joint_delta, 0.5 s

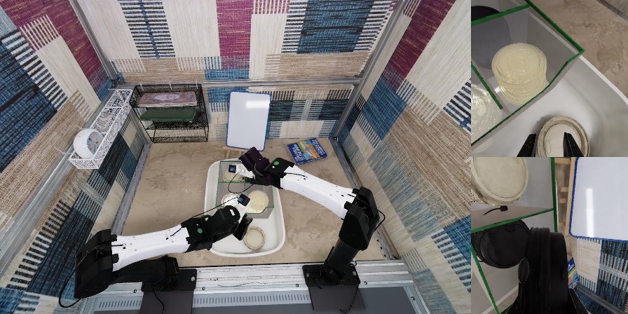R joints 47 98 87 -44 32 -46, 364 -47 215, 71 1 -71, 70 -12 70, 27. L joints -65 66 36 -7 -11 -19, 175 5 151, 49 -63 -61, -70 -70 17, 25. Camera -138 43 891, 64 0 -77, -3 -100 -2

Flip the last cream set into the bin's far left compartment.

R520475421587593453486 L467574523415458496501
